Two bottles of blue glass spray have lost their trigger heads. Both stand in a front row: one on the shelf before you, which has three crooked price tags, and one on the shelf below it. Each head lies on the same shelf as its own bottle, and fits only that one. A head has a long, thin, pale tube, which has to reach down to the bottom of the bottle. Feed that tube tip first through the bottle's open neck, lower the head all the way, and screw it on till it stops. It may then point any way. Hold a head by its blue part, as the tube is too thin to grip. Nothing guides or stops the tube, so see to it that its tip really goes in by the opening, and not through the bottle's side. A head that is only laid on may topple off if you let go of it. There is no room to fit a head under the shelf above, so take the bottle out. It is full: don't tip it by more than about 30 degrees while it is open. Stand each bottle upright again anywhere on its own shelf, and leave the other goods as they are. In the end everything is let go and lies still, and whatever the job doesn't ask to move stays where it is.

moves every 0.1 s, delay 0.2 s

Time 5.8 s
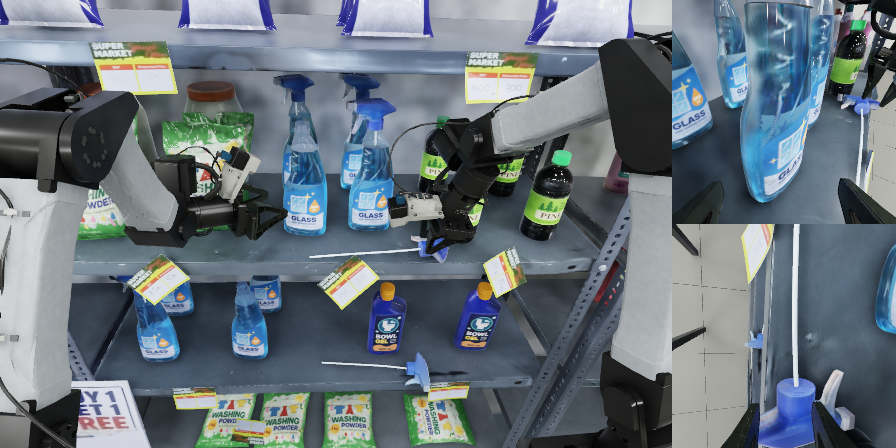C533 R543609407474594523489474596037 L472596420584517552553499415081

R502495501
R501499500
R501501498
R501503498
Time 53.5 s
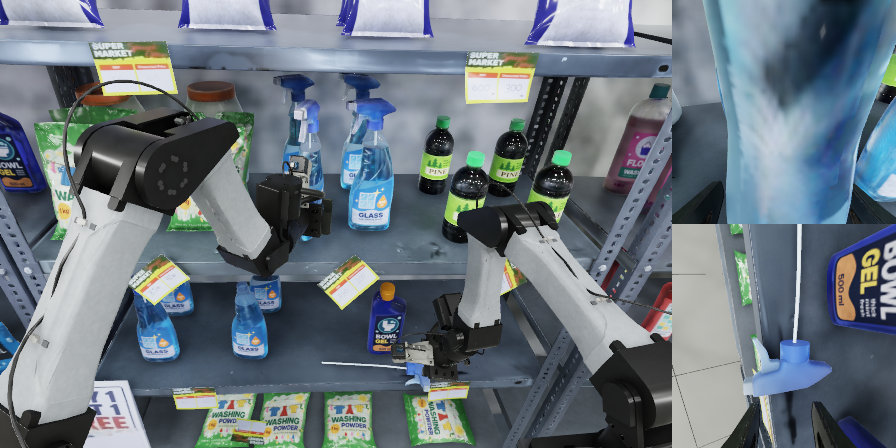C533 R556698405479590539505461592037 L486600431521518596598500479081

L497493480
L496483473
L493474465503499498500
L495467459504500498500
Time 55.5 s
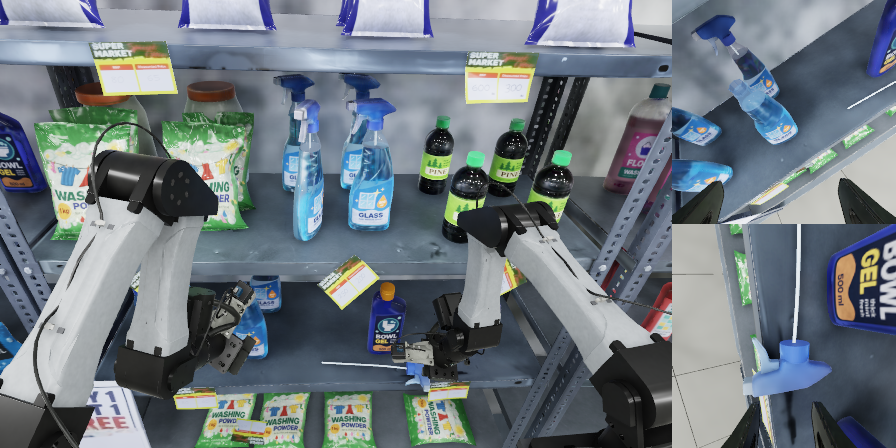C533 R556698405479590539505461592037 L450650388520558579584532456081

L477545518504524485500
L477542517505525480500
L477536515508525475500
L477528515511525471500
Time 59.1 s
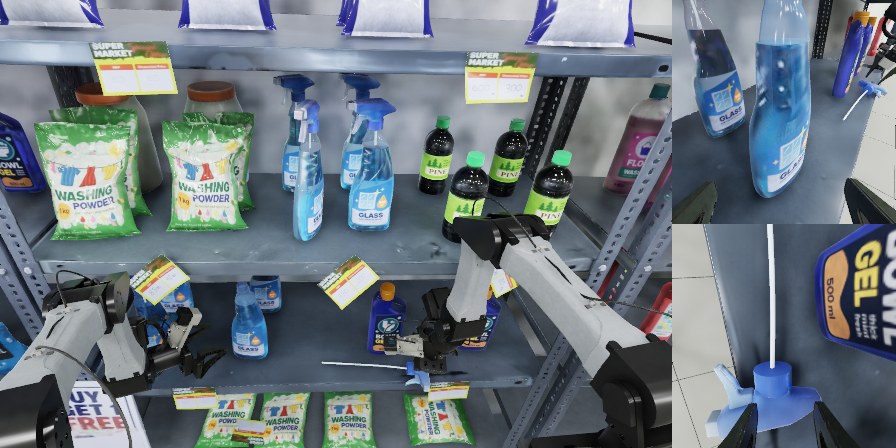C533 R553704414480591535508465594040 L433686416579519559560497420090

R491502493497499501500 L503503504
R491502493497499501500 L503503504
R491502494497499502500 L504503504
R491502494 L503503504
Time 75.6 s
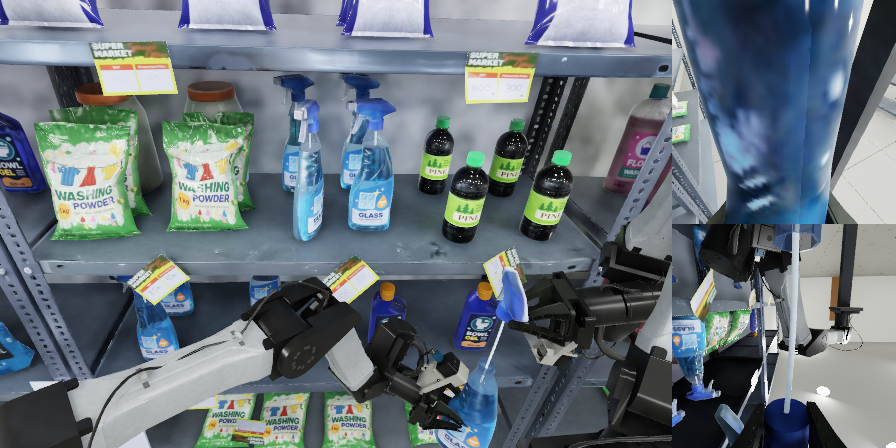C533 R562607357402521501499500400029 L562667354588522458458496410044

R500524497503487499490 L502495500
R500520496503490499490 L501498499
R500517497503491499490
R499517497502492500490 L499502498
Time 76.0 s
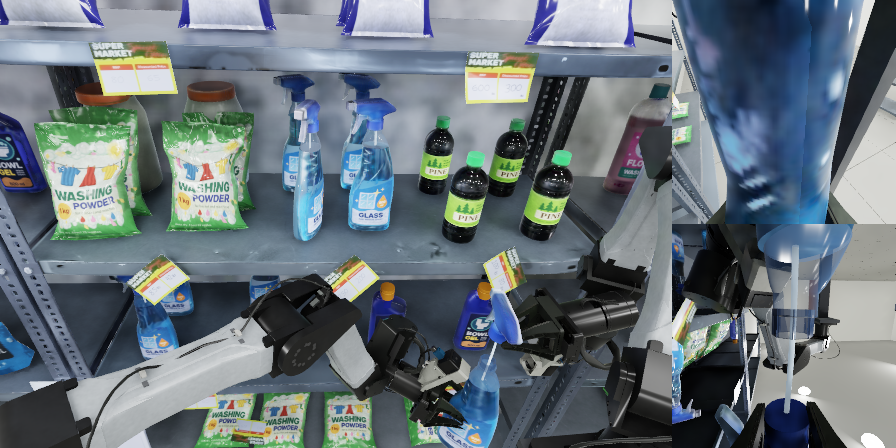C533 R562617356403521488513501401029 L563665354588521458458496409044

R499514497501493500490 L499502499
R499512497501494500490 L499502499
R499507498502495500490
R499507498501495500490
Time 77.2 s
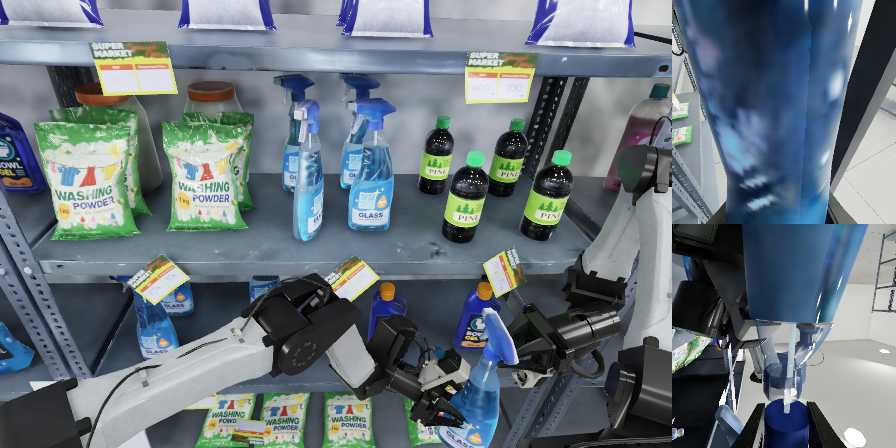C533 R562626355405521478523501403029 L563665354588521458458496409044

hold
hold
hold
hold
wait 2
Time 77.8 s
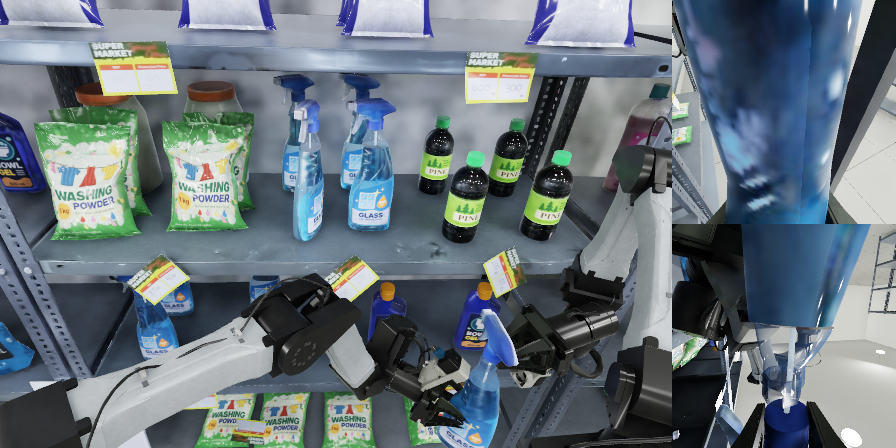C533 R562626355405521477524502403029 L563665354588521458458496409044

R500501501500501499490
R500503502
R500504502
R501504502500502498490
R501505502
R501505502499501497490
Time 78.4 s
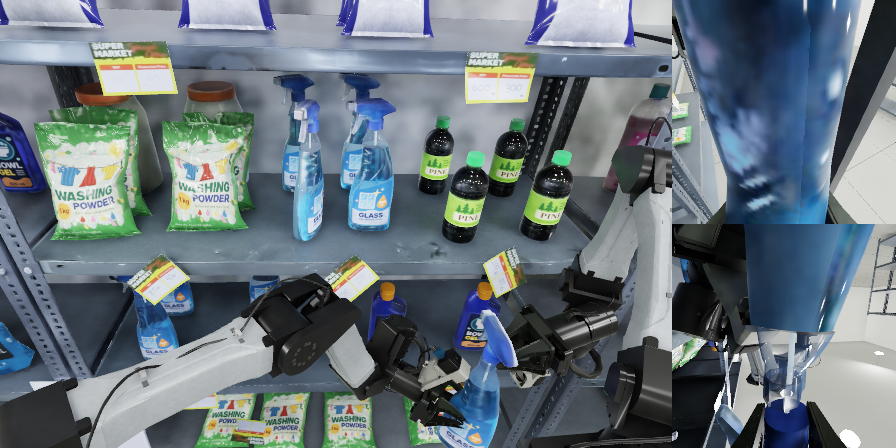C533 R562627355405522477525503403029 L563665354588521458458496410044

R501503501498501498490
R501501500498501498490
hold
hold
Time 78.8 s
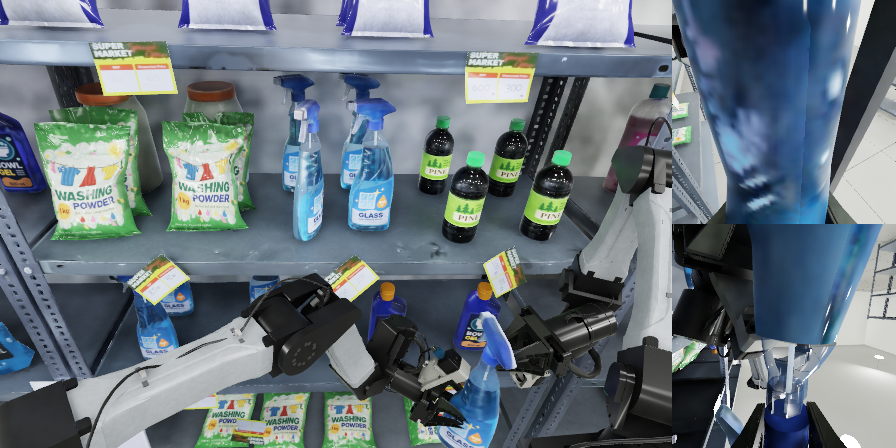C533 R562628355406524477524504403029 L563665354588521458458496410044

R501502501
R501504501
R501507501499499499490
R500511501499497500490
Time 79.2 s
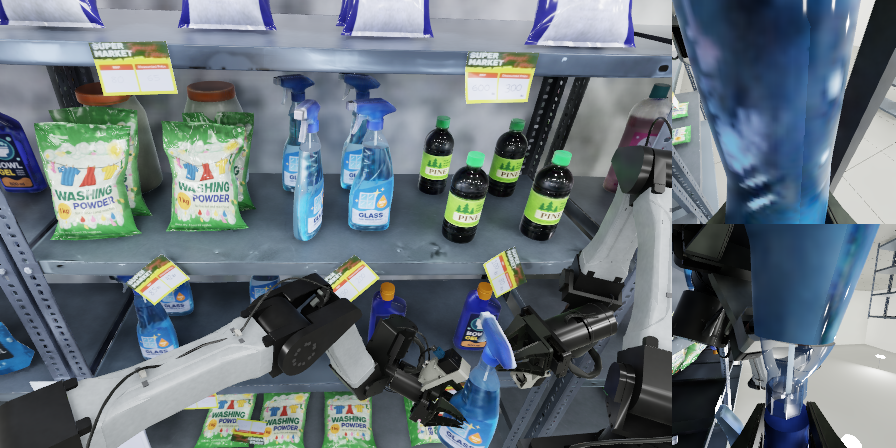C533 R562628355406524477524503403029 L563665354588521458458496410044

R500513501499496500490
R501511500499496501490
R501508500500496501490
R501509500502496501490
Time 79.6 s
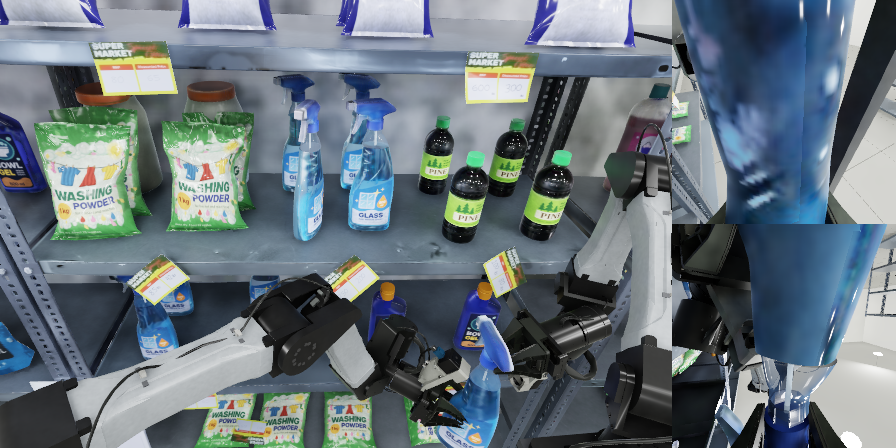C533 R562631355406523475526501403029 L563665354588521458458496409044

R500511501503495501490
R500510501503495501490
R501509500503496501490
R501506500503497500490 L501496500
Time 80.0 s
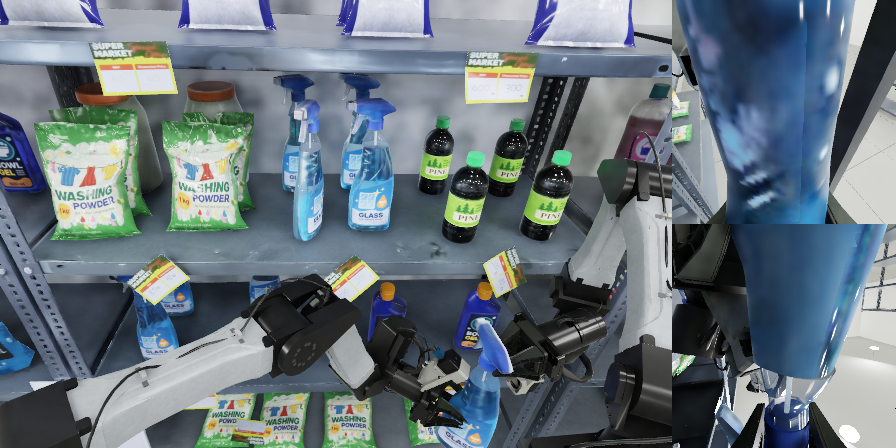C533 R562633356406521472529499404029 L562666354588522458458495409044

R501505499503498500490 L501496500
R502505499503498500490 L501496500
R502505499503498500490 L501496500
R502505499503498499490 L501496500
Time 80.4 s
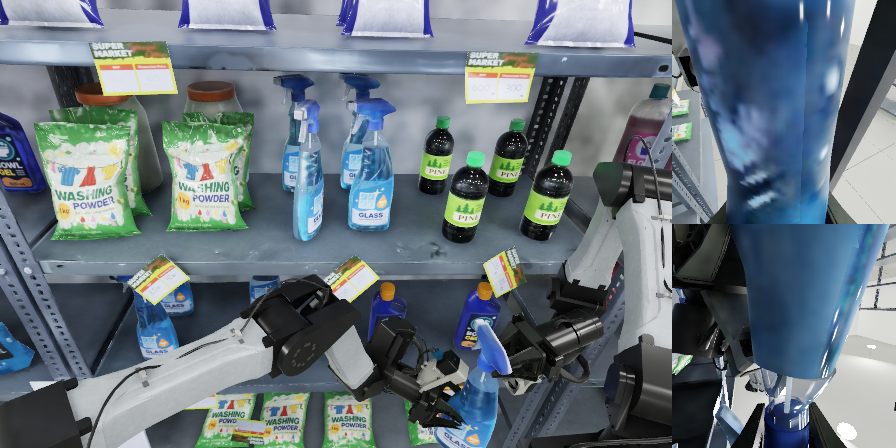C533 R561633356406520471530500404029 L562666354588522459459495409044

R502505500503498499490 L501496500
R502505500502498499490 L501496500
R502507500 L501496500500499500490
R501510500502499499490 L501496500500498500490
R501511500502501499490 L502496501501496499490
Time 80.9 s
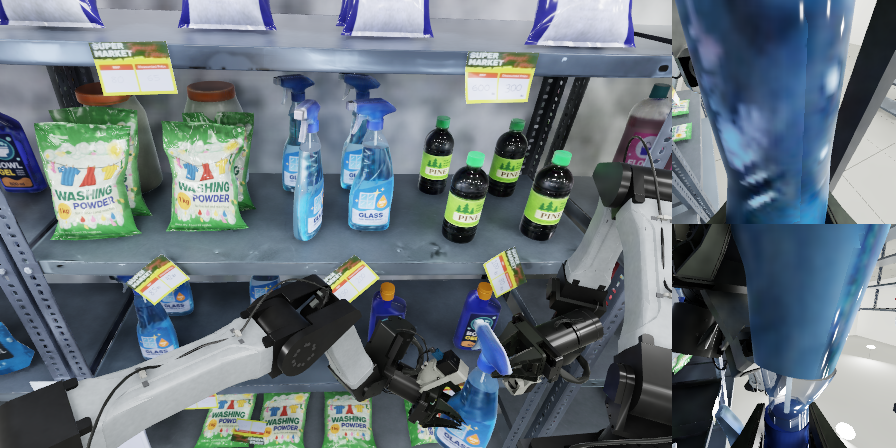C533 R561634356406520471530500405029 L562667354588522459459495409043

R502510500 L503494502501495499490
R502509501502503499490 L505492503501493499490
R502508501502504499490 L506490503501492499490
R502506501501506500490 L508488504501490499490
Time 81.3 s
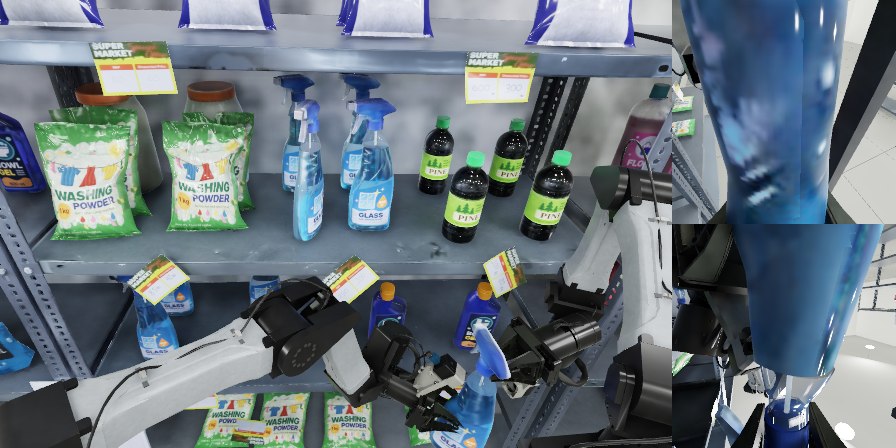C533 R561636355407520470530501405029 L561668354590523462462495408043

R502504502501507500490 L508487504501490499490
R502502503500508500490 L509485506500488499490
R503500505500510499490 L509484508500486499490
R504497506500511499490 L510484510500484500490
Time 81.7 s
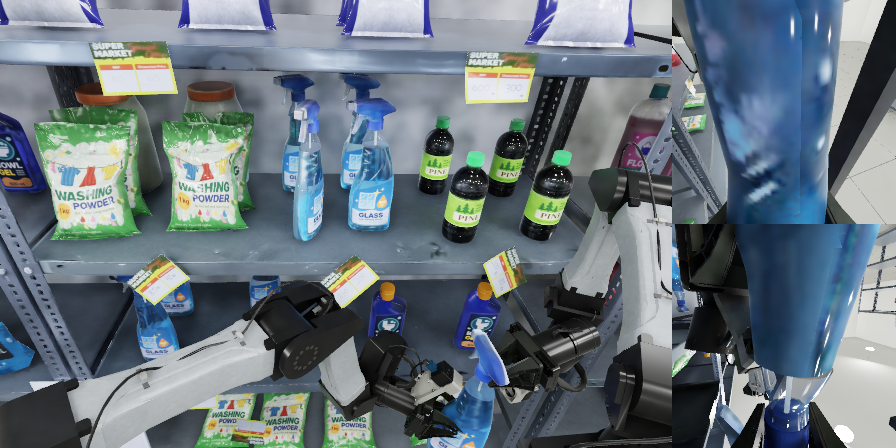C533 R561637354406520471530501404029 L560670353592523470470496405043

R504493507501512499490 L510483511500482500490
R504490509501513499490 L511483514501480500490
R504488510502512499490 L511483516500478499490
R505485512502513499490 L511484518501477499490
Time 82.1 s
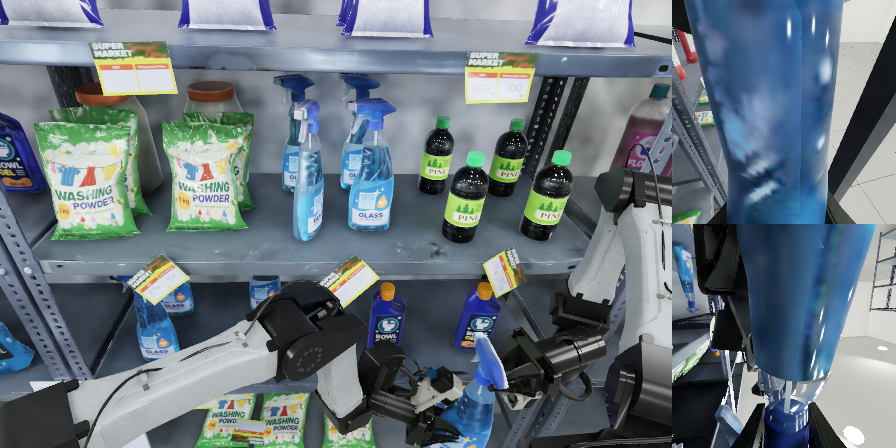C533 R560638352405520477523500403029 L560670351595523479480496402043

R504485512502513499490 L510485518500476500490
R504486513502512499490 L508487518500477500490
R503489514502512500490 L507488519500479500490
R503490514502511500490 L506490519500482500490
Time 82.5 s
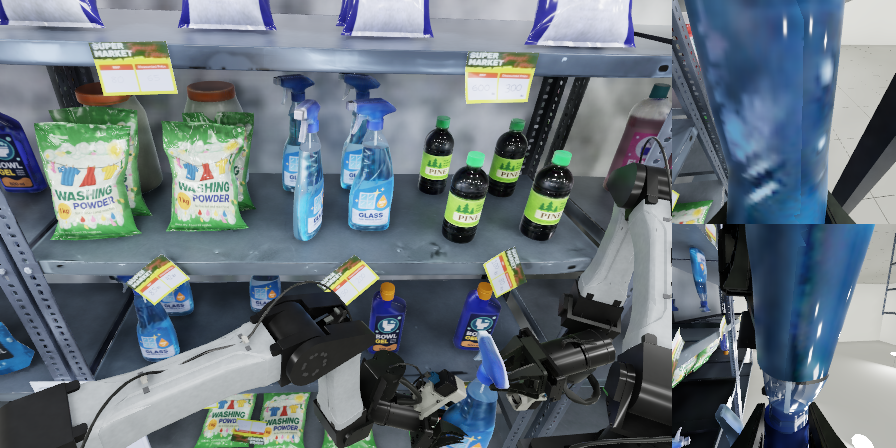C533 R561636352404521484517501401029 L561669351597523492493497400043

R503490513501510501490 L505490518500485500490
R503490513501508501490 L505489517500487500490
R503490513501508501490 L505490517501488500490
R502490512501508501490 L505490517501489500490
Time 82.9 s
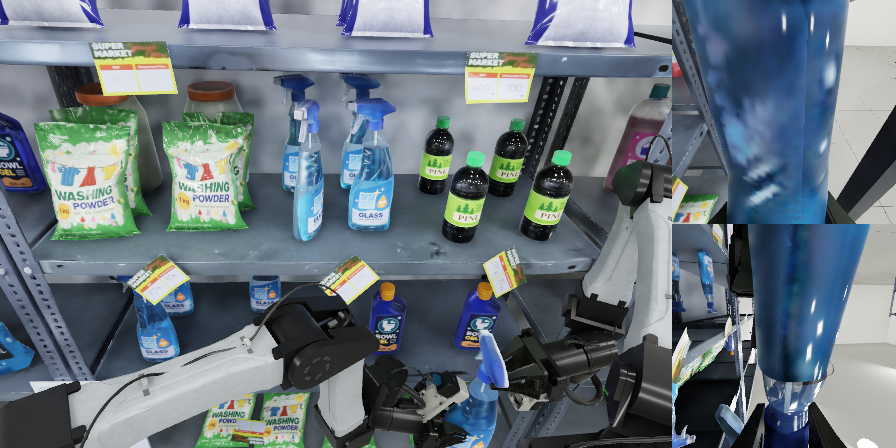C533 R561636352403522487513501401029 L561669352597523499500497400043

R502491511502507501490 L504491515501490500490
R501494508501505501490 L502494512501492500490
R500497504 L501497508501494500490
L501499505501496500490
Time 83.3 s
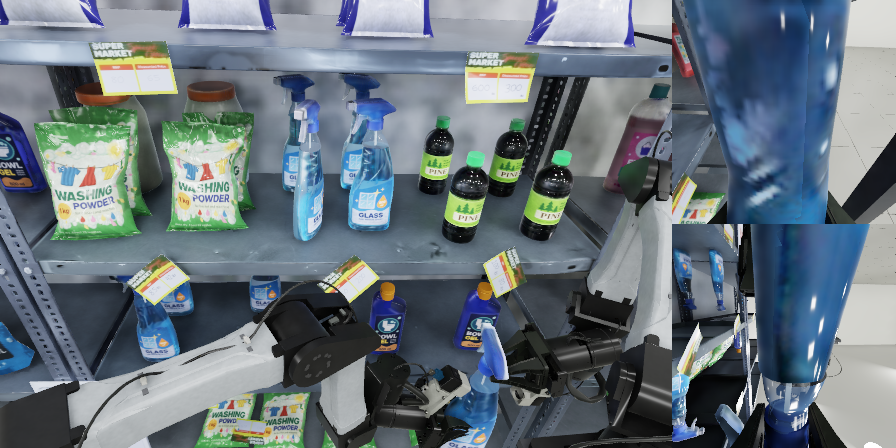C533 R562634355403522493508502400029 L562666354597523505506497400043

L500500503
L500500502
hold
R500500498
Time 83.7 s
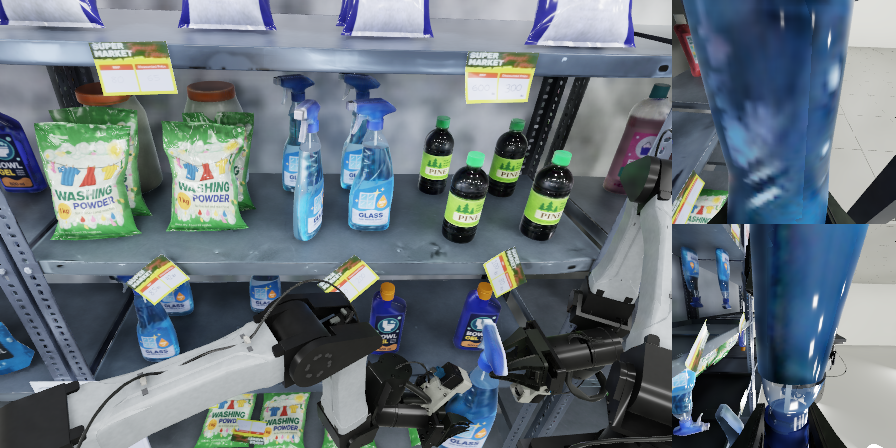C533 R562634356402521495506503400029 L562666356597523509510498401043

R500501497
R500501498
R500501498
R500501498
R500501498
R500501498
R500501498
R500501498
R500501498
R500501498
R500501498
hold
R500500499 L500501500500500500490
R500499499499501500490 L500501500500499500490
R500499499499502500490 L500500500500497500490
R500498499498504500490 L500501500500494500490
R500499500499506500490 L499501501500492501490
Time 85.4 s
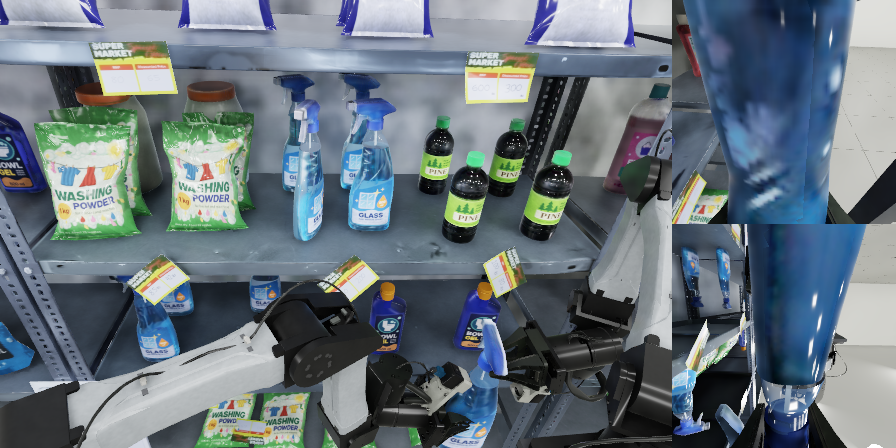C533 R562633356402521495505503400029 L563666356597523510510498401043

R500499501500506499490 L499502502499490501490
R500498503500507500490 L499501504499489500490
R500497504500508500490 L500499506499489500490
R500497505500508500490 L499500506499489500490
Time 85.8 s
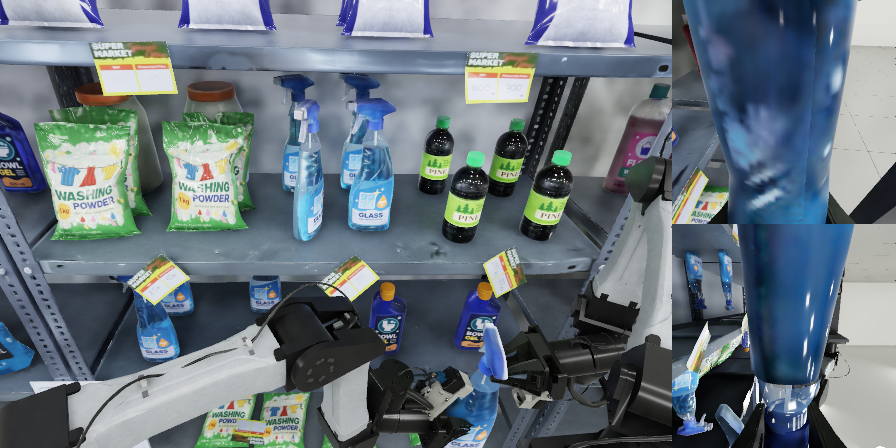C533 R562634355402522498502501400029 L562666355596523514514499401043

R500497505500508501490 L499499507499488500490
R500497506500508501490 L499499507499488500490
R500497505500509501490 L498499507499488500490
R500496505500509501490 L498499507499488500490
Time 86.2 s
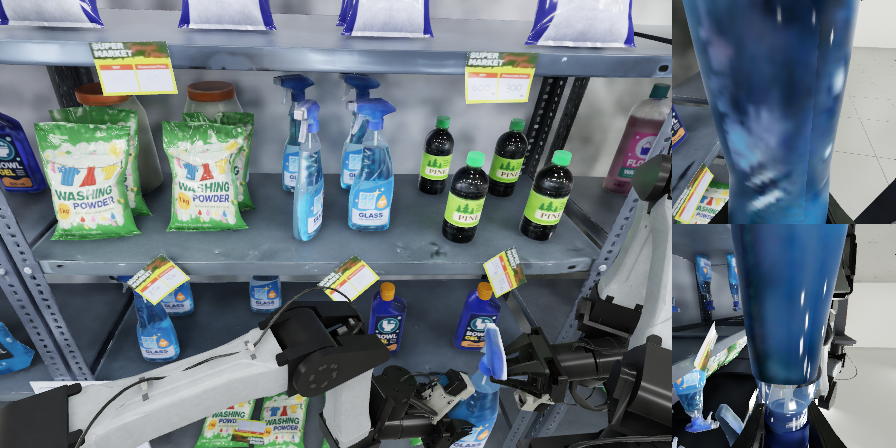C533 R562634354403522503497501400029 L563666355595523520521499402043

R500496506500509501490 L498498508499487500490
R500496507500509501490 L498498509499487500490
R500495507500510501490 L498498509500486500490
R501495508501511502490 L498497510500486500490
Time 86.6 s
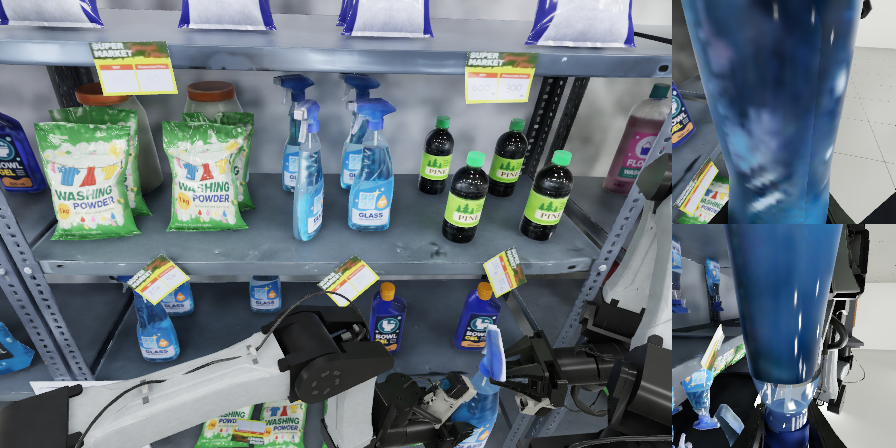C533 R562634354403523508492501400029 L563667354594524526527499404042

R501494508500511502490 L497497511500485500490
R501495509500511503490 L496497511500485500490
R501494509500511503490 L496496511501485500490
R501494509501512503490 L496496512501485500490
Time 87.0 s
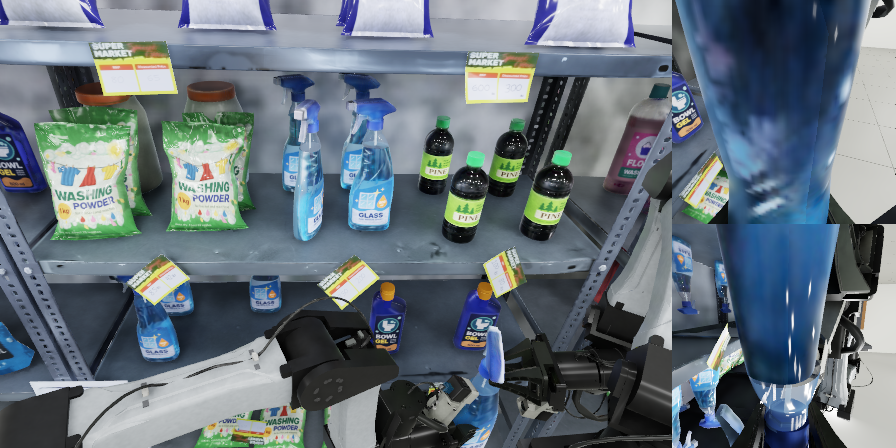C533 R561635354404524513487501401029 L563667354591524533534498406042

R501493510501512503490 L496496512501484500490
R501493510500510503490 L496495512501486500490
R502493511500509503490 L496495513501488500490
R502493511500508504490 L496495513502490500490
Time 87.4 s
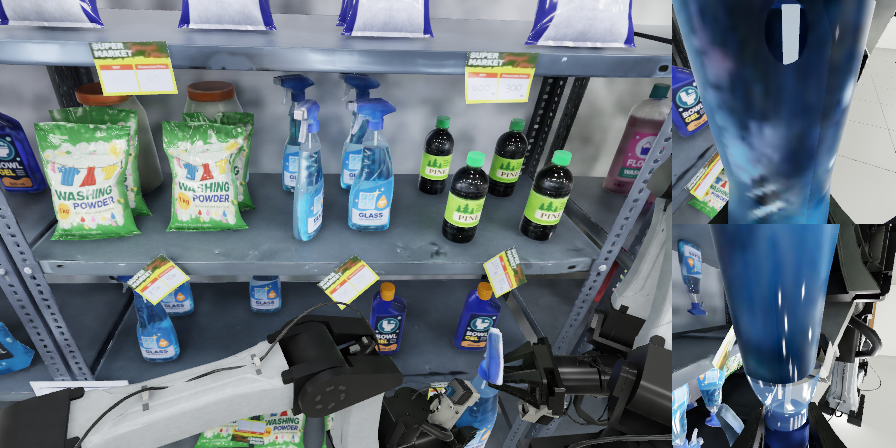C533 R561635353405525518482502402029 L563667354589525538540498408042

R502492511501508504490 L497495513502490500490
R502492511501508504490 L497495513502490500490
R502493511501508504490 L497495513502491500490
R502493511501507504490 L497495512501492500490
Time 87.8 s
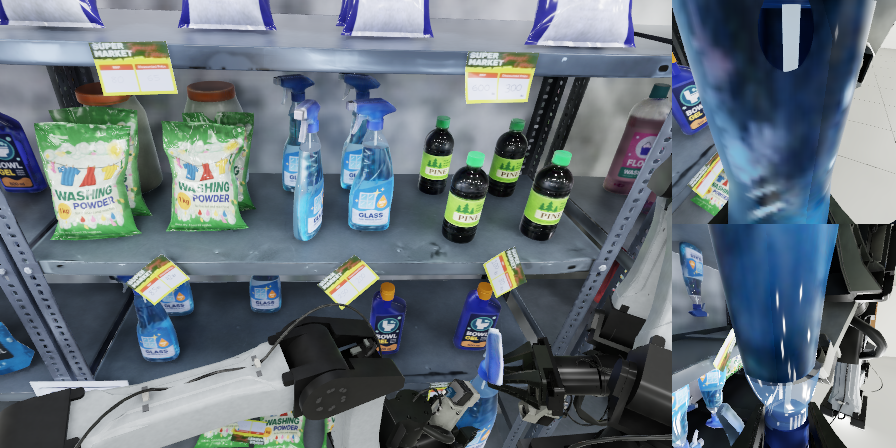C533 R561635353405526518481501402029 L563667354588525540542499409042

R500500500500500500490 L500500500500500500490
R500500500 L500500500
hold
hold
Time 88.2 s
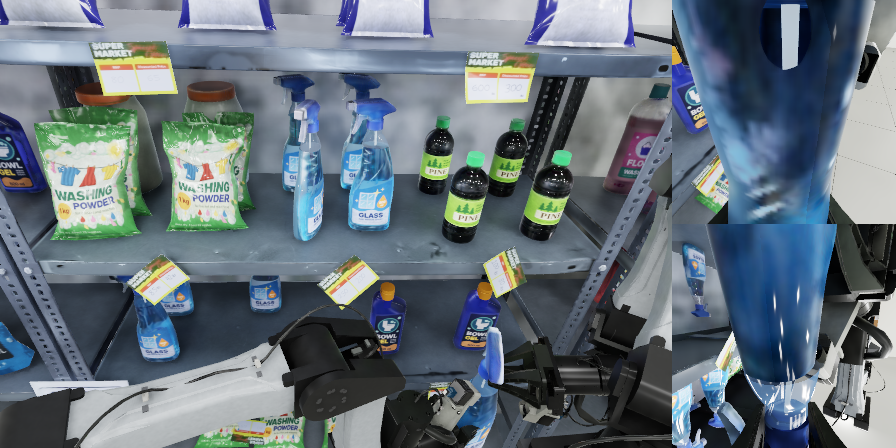C533 R561635353405526519480501402029 L563667354587525542544499410042

R500500500500500500514
R500500500500500500509
R500500500500500500506
R499503495500496498500 L500503496
R499504493500495497500 L500505495499503501490
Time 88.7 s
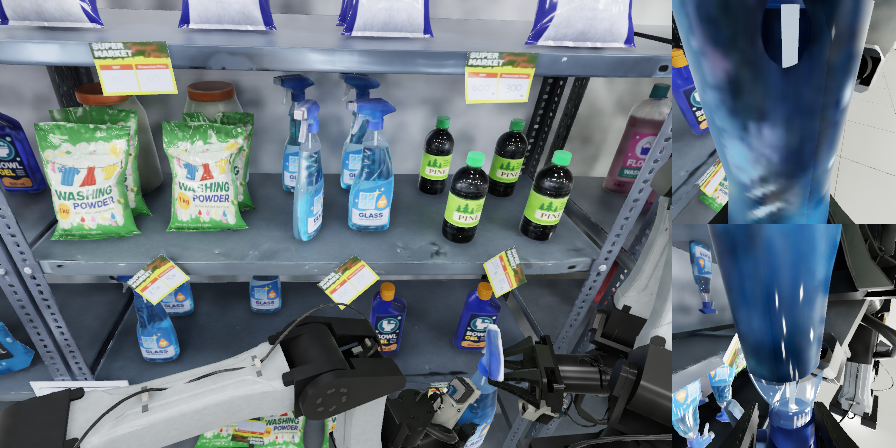C533 R562634355406524523476500403038 L563666356586524544546500411042

R499504493500495497500 L500505495499503501490
R499504493500495497500 L500505495
R499503495500496498500 L500505495
R499502497501497499500 L499505496
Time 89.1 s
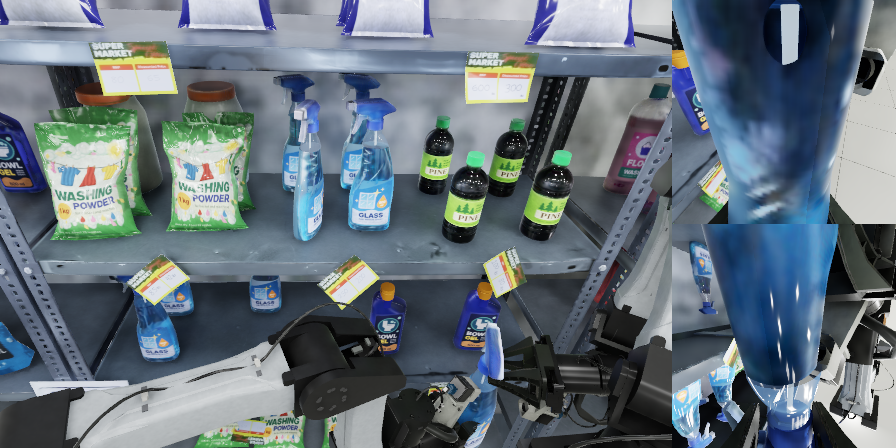C533 R562634355406524522477500403037 L563666356586524545546500411042

R499501498 L499504497
L498504498
L498504499
L498504499
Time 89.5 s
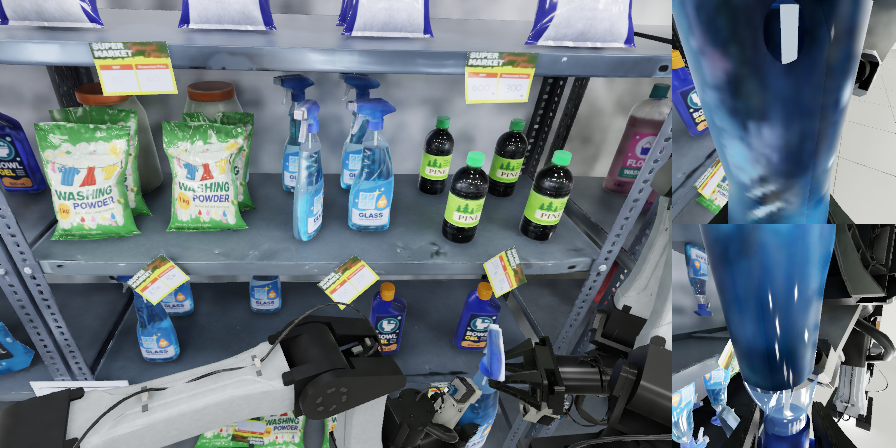C533 R562635354405525520479501402037 L563666355587524543544499410042

L498504499
L498504500
R505500500 L498504500
R509498499 L498504499
R518497496 L498503500
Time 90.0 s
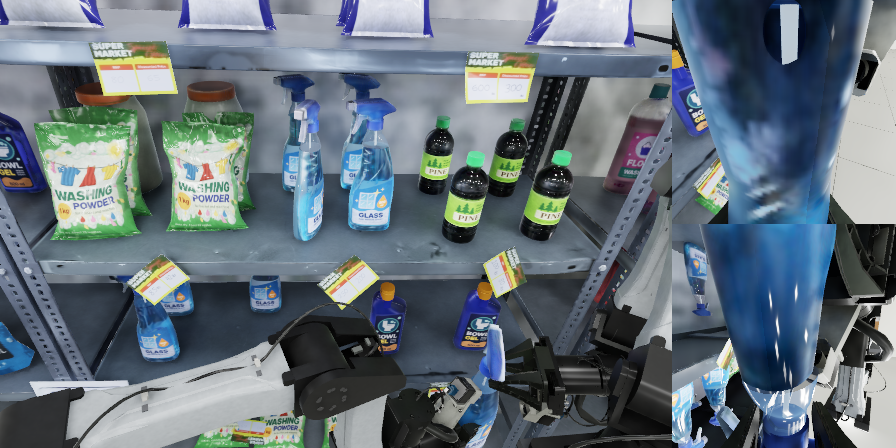C533 R562634354405525520480501402037 L563666355587524543544499410042

R527496494 L498503500
R534497493503499498500 L493505501500500502490
R536498490504498497500 L489506503501501503490
R530499489504497497500 L476511507502503507490
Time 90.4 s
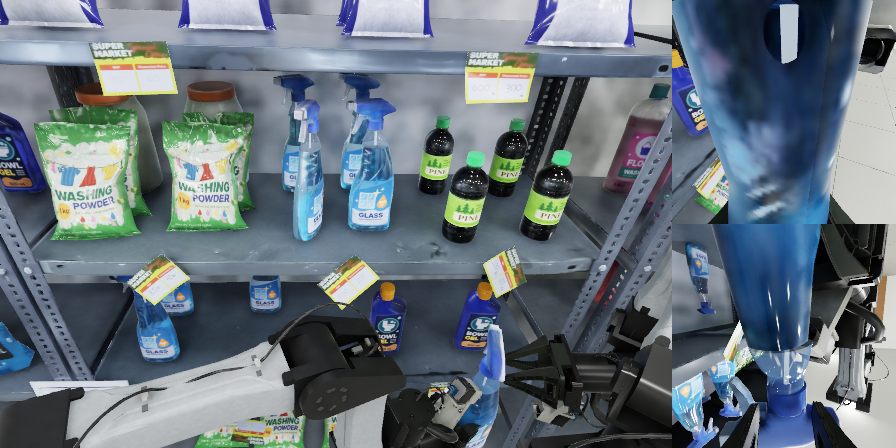C533 R568631353405523521478496403037 L563666355587524543544499410042

R523500489504496497500 L466512512504504510490
R513502492503496497500 L453513519505506512490
R507503495502497498500 L449508523507507512490
R503502497 L449503520507509509490
